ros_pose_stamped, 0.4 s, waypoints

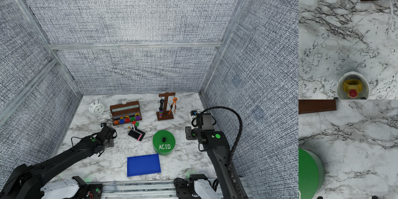R 249 -304 201, 54 0 -84, 0 -100 0, 49. L 263 205 76, 49 12 -86, 16 -99 -4, 22. Camera -61 -66 846, 66 -1 -76, -3 -100 -1
right_pose: {position: {x: 0.2486, y: -0.3042, z: 0.2011}, orientation: {x: 0.959, y: 0.000, z: 0.283, w: 0.000}}
right_gripper: {position: 0.0487}
left_pose: {position: {x: 0.2628, y: 0.2052, z: 0.0761}, orientation: {x: -0.962, y: -0.074, z: -0.260, w: 0.040}}
left_gripper: {position: 0.0224}

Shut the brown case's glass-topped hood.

right_pose: {position: {x: 0.2487, y: -0.3041, z: 0.2013}, orientation: {x: 0.959, y: -0.002, z: 0.285, w: 0.002}}
right_gripper: {position: 0.0498}
left_pose: {position: {x: 0.3115, y: 0.1900, z: 0.1393}, orientation: {x: -0.949, y: -0.253, z: -0.187, w: 0.032}}
left_gripper: {position: 0.0219}
